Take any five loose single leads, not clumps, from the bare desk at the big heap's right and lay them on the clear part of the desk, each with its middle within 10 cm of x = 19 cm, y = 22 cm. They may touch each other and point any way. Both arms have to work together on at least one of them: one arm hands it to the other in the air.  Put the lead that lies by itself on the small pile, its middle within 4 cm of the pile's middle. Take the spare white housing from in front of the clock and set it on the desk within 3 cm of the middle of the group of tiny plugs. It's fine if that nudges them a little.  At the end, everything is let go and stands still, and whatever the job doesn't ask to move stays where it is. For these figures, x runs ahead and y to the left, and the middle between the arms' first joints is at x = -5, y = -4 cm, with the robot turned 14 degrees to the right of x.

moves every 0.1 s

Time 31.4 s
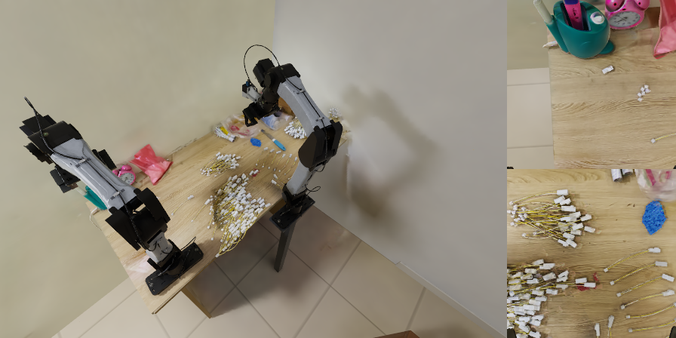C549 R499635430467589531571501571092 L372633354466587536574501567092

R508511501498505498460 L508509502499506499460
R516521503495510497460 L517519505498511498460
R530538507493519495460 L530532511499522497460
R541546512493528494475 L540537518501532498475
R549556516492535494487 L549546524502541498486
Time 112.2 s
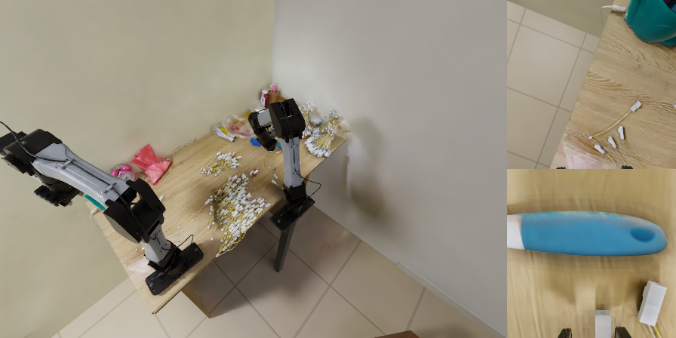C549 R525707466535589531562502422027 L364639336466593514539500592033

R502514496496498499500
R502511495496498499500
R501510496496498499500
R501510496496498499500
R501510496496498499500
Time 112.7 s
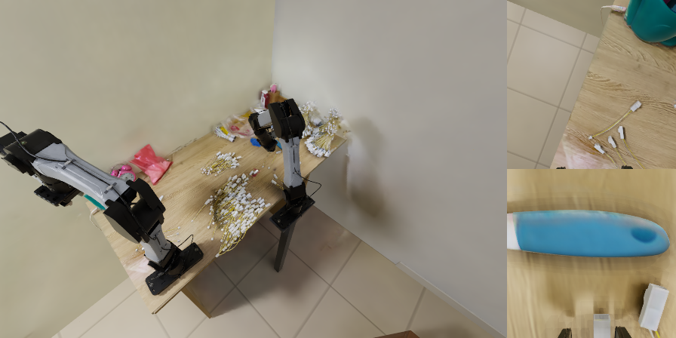C549 R525709466535589530563501422027 L364639336466593514539500592033

R501509497497499499500
R500506497
R500503498
hold
hold
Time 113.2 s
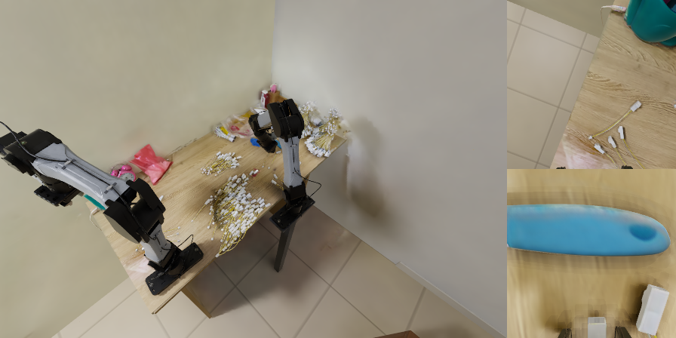C549 R525710465536589529563499423027 L364639336466593514539500592033

R499501499499500501478
R499501499499500501478
R500501499499500501492
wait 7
R498489504502500501500
R497478508504500502500
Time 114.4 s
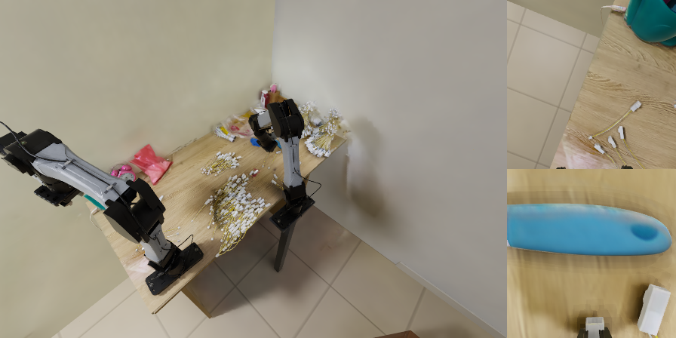C549 R525710465536589529564500423008 L364639336466593514539500592033

R493455509506499503500
R488432511508497503500
R469420500511489503500
R452420485512481503500
R438444461506472501500
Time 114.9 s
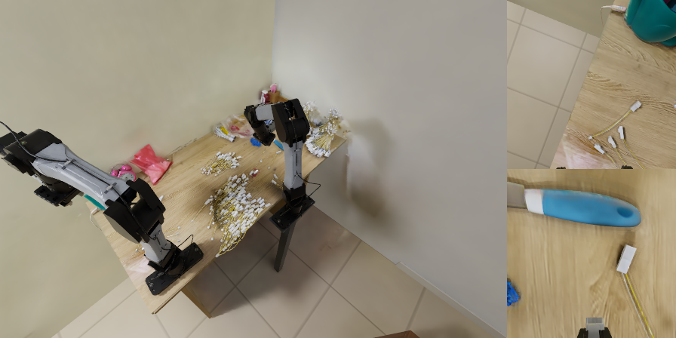C549 R517692458530590531573499431008 L364639336466593514539500592033

R436466448503469499500
R437484442502468498500
R436491443502468499500
R435490446504468501500
R435489447504468502500
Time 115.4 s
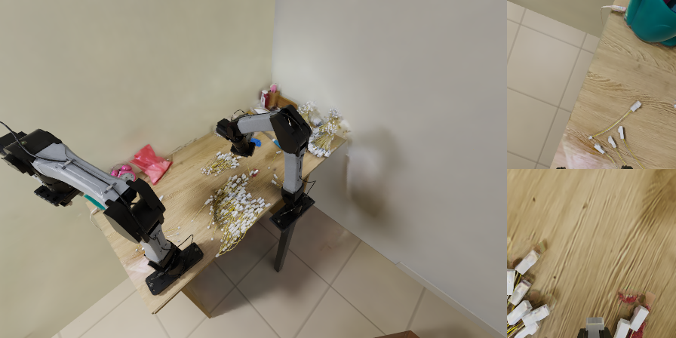C549 R489690434515591539596496472008 L364639336466593514539500592033

R434489447505468502500
R433489447505468503500
R431490447504468503500
R429491449504469503500
R424491449504468504500
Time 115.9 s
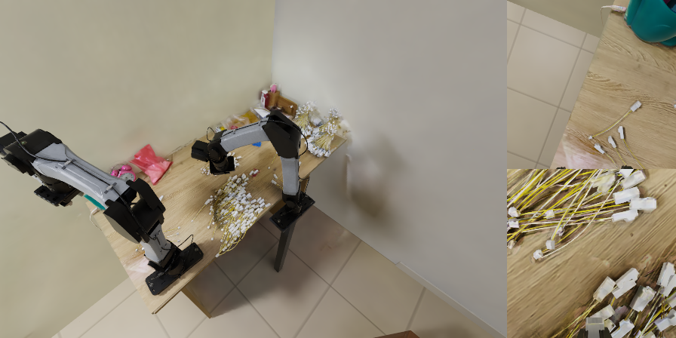C549 R462691409497591542598495518008 L364639336466593514539500592033

R423489448503468505500
R423489447503467505500
R422489445502466505500
R422489443502465505500
R421488442502465505500
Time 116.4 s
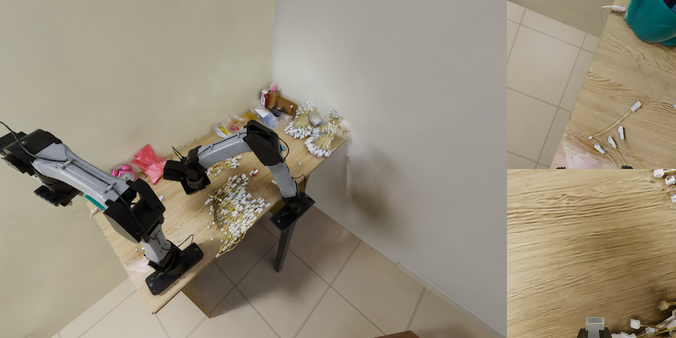C549 R433692386478591535581497559008 L364639336466593514539500592033

R420488440502465506500
R420488439502465506500
R424490440502466506500
R429493443501467506500
R442502451502472503500
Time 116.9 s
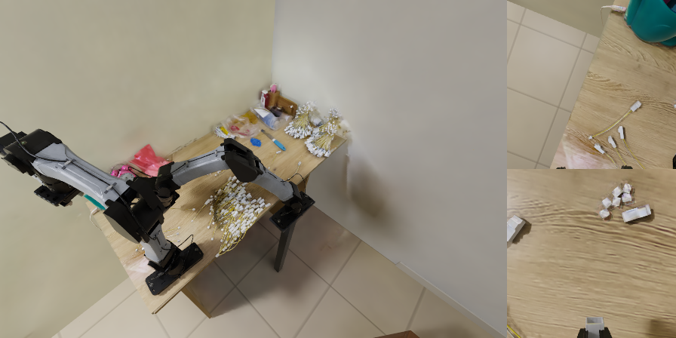C549 R403694363462590521549501587008 L364639336466593514539500592033

R451511457502476501500
R463519467502482501500
R470523474501487501500
R478520483501492502500
R482515487501495503500
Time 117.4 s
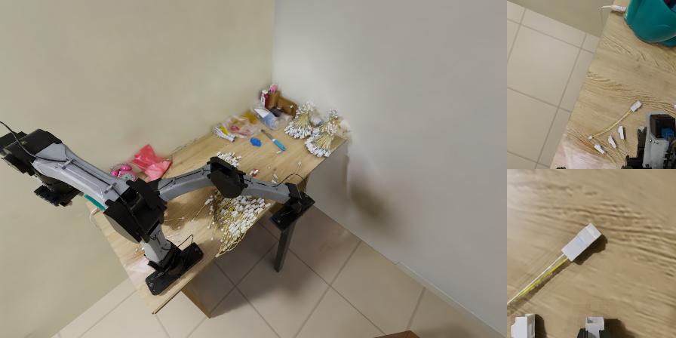C549 R392707355462592515533498594008 L364639336466593514539500592033

R484506489501497505500
R482499489500498507500
R487498490500498505500
R491498491500498504500
R493498491500499503500
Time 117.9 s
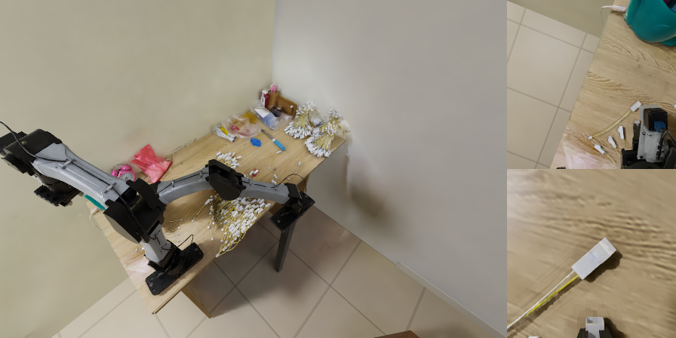C549 R389710354460591514531499595008 L364639336466593514539500592033

R494498491501499503500
R494498492
R494498492
R495498492
R497498494
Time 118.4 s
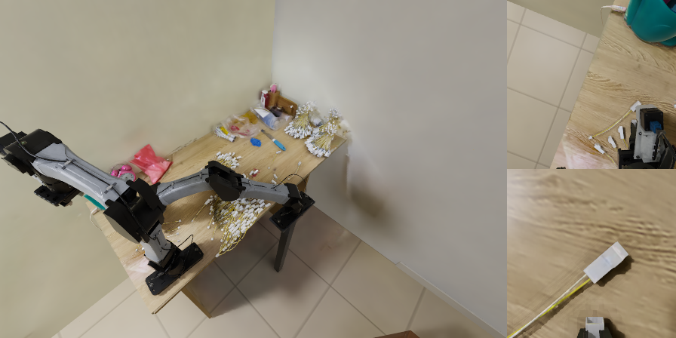C549 R388710353458590514530499595008 L364639336466593514539500592033

R498498497
R498498500
R499498501
R500498501
R500498502
R500498501
R500498501
R500498501
hold
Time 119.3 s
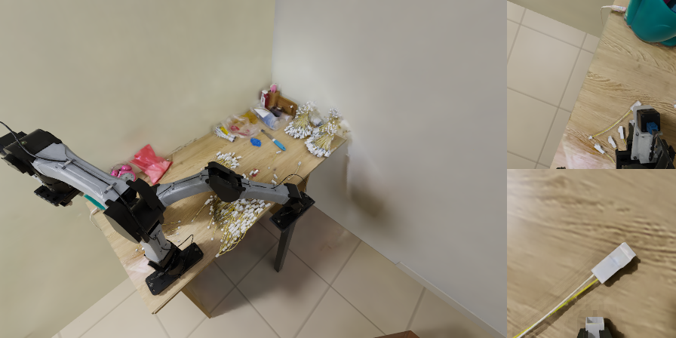C549 R388710352458590514530499595008 L364639336466593514539500592033

R500499501500500500520
R500499501500500500520
R500499500499500500511
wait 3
R502488500499500501500
R503477500
R511455503499500503500
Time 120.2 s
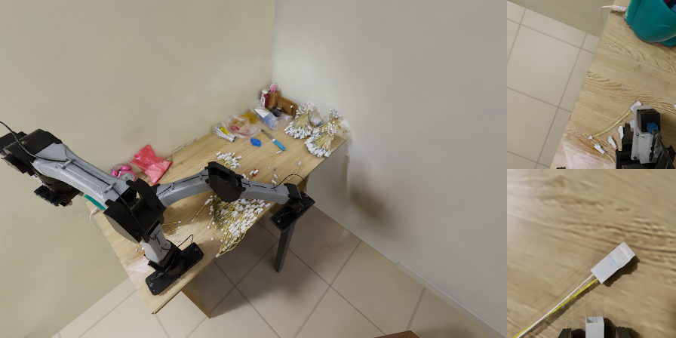C549 R388710352459590515530498595027 L364639336466593514539500592033

R517432506499501504500
R533416520499503503500
R545411532499504503500
R557425548499507501500
R561441559499508500500
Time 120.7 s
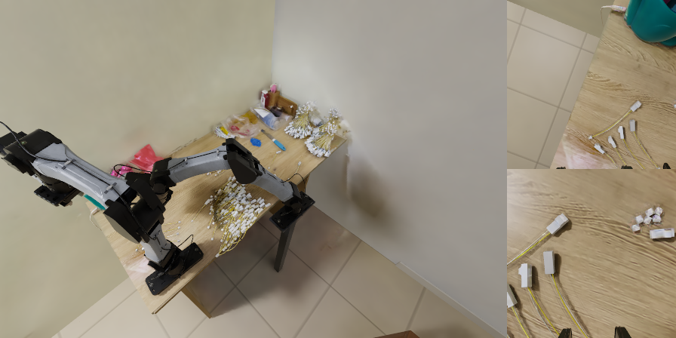C549 R404684363460590517535499594027 L364639336466593514539500592033

R561454563498508499500
R560459561498507500500
R560459558498506500500
R561459556499506500500
R561460555499505501500
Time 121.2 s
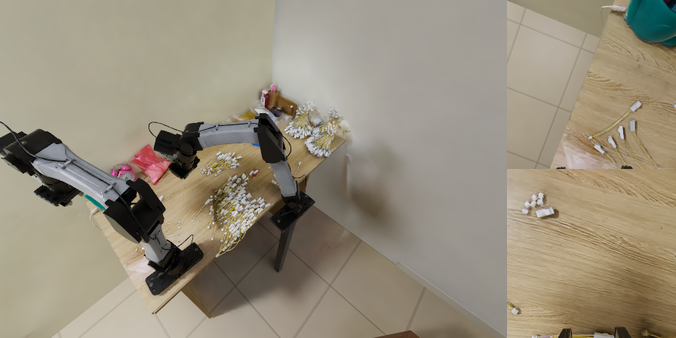C549 R428668390464591521549499587027 L364639336466593514539500592033

R560462554499505501500
R555467547499503500500
R548472539499502499500
R537482524
R529486515498498499500
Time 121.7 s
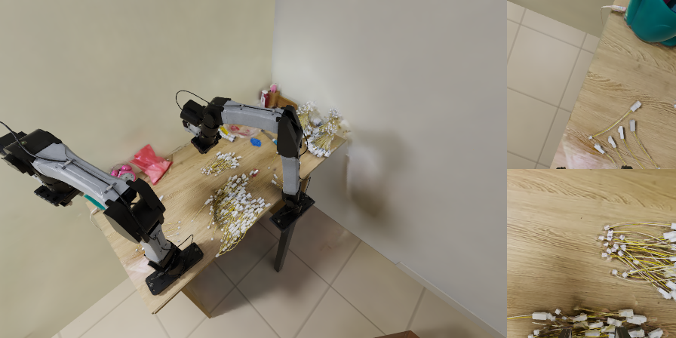C549 R446658411467591524557499582027 L364639336466593514539500592033

R519490504498497500500
R512492499
R507492496
R507493497
R507492497
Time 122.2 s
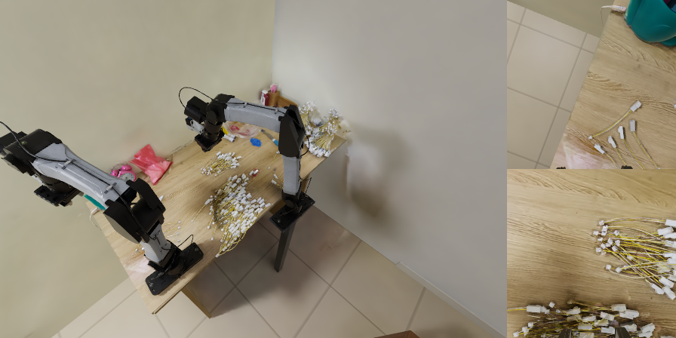C549 R448657412468592522556499583027 L364639336466593514539500592033

R506494498
R504498498
R503502499
R502503500
hold
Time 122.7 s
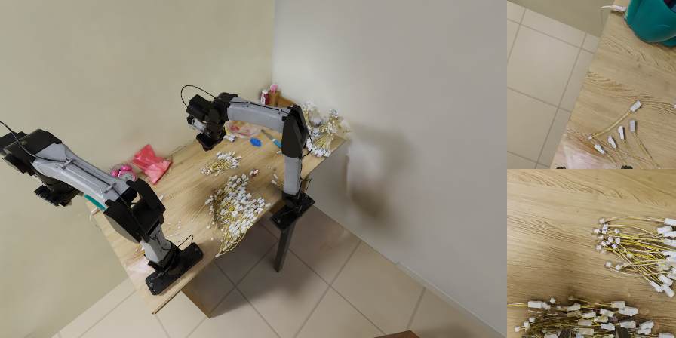C549 R450656411466592522555500584027 L364639336466593514539500592033

hold
hold
hold
hold
hold
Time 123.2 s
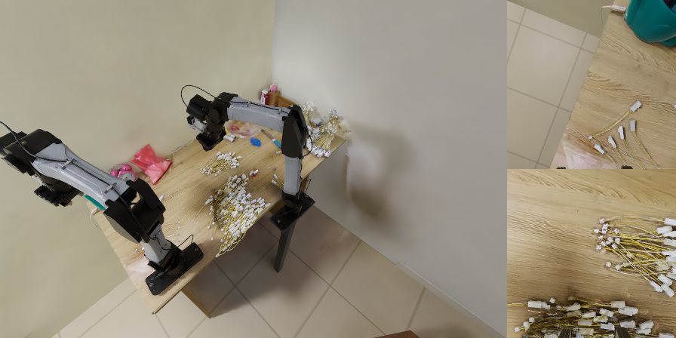C549 R450656411466592522555500584027 L364639336466593514539500592033

hold
hold
hold
hold
hold
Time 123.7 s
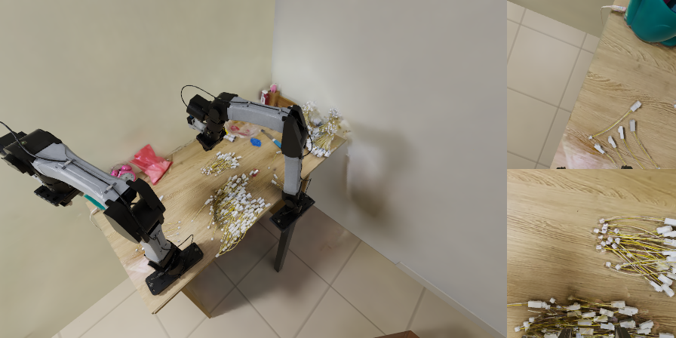C549 R450656411466592522555500584027 L364639336466593514539500592033

hold
hold
hold
hold
hold
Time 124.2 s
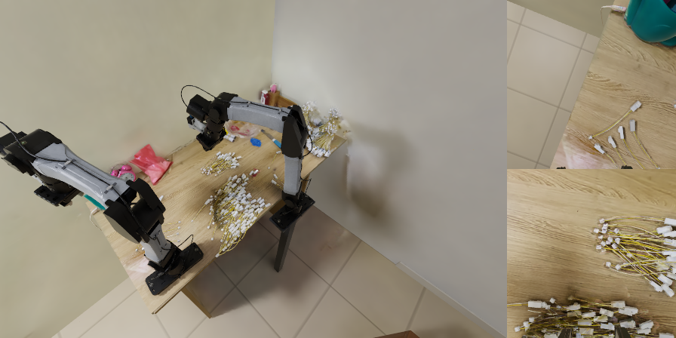C549 R450656411466592522555500584027 L364639336466593514539500592033

done
